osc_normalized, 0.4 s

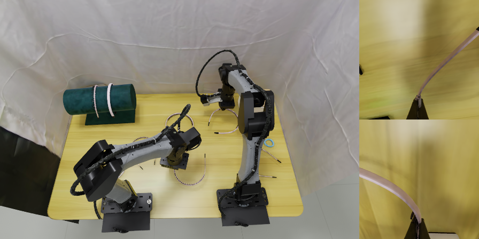R 403 -206 59, -1 -1 -100, 100 -3 -1, 5. L 126 34 65, 0 0 -100, -27 -96 0, 2. Camera -161 26 925, 51 -2 -86, -5 -100 0

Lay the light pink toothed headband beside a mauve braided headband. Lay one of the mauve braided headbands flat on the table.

[-0.001, 0.000, -0.008, 0.000, 0.006, 0.000, 1.00, -0.084, 0.014, -0.139, 0.000, 0.005, 0.181, 1.00]
